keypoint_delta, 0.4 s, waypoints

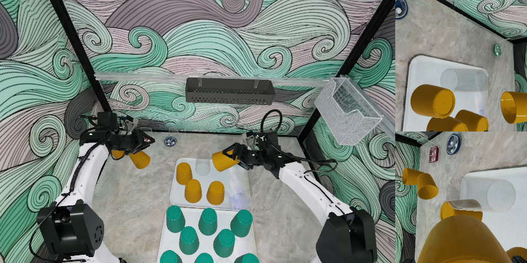R 142 637 466, -69 56 47, 65 76 5, 74. L -191 585 494, 64 59 50, 69 -72 -2, 35. Camera 852, 1 72 69, 100 -1 0

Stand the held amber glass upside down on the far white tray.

R506519544598620495575512495 L411530557420585501381535496
